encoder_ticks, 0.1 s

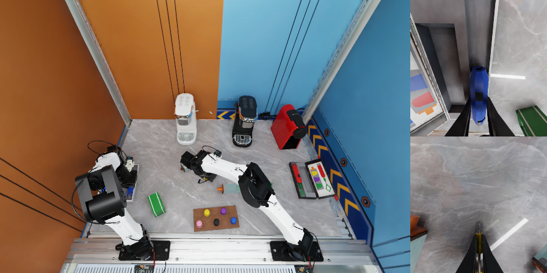R joints 53 144 123 -68 30 90, 356 31 15, 40 -30 -87, -60 -80 0, 10. L joints 25 99 63 -53 0 20, 268 430 34, 0 0 -100, 8 -100 0, 25. Camera -123 59 877, 64 1 -76, 1 -100 0
2655,3688,3446,1271,2385,3076,10,2327,3174,2761,1447,2051,2273,25

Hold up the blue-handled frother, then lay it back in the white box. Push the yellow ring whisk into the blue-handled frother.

2658,3649,3506,1178,2385,3080,0,2312,3127,2835,1330,2051,2267,0
